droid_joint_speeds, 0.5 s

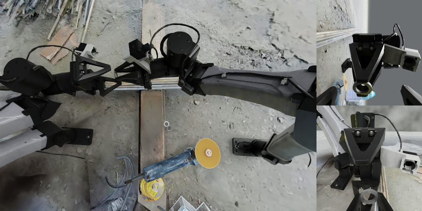R joints 57 119 74 43 -45 -1, 208 133 212, -20 98 -2, 98 20 -2, 24. L joints -28 60 18 43 50 -92, 199 151 219, 21 -98 -1, 4 -1 100, 91. Camera 61 0 564, 17 3 -99, 6 -100 -3

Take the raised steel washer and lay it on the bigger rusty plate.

[0.00, 0.00, 0.00, 0.00, 0.00, 0.00, 0.81, -0.01, -0.02, 0.01, -0.04, -0.09, 0.01, 0.00]
